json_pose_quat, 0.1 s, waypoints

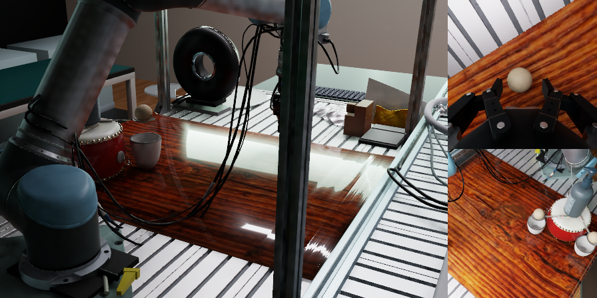R 717 -101 36, -1 0 -100, -50 -87 0, 64. Camera -516 -587 507, 81 45 -37, 49 -87 0
{"arm": {"position": [0.717, -0.101, 0.036], "rotation": [0.001, -0.966, 0.258, 0.003], "gripper": 0.064}}

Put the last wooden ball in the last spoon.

{"arm": {"position": [0.717, -0.101, 0.028], "rotation": [0.002, -0.966, 0.257, 0.003]}}
